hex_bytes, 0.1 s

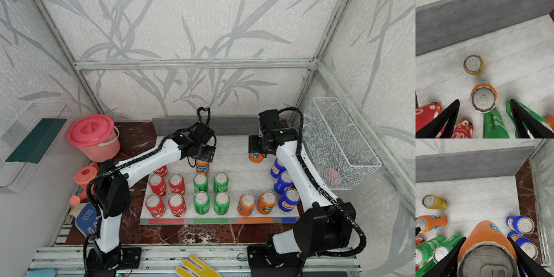R 208 637 490, 2 84 54, 100 2 -6, 66. L -29 707 513, 18 83 52, 95 -1 -31, 80. Camera 877, -1 77 64, 100 1 0

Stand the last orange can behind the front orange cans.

7A383F79F7F37E981377C800800800800800800254
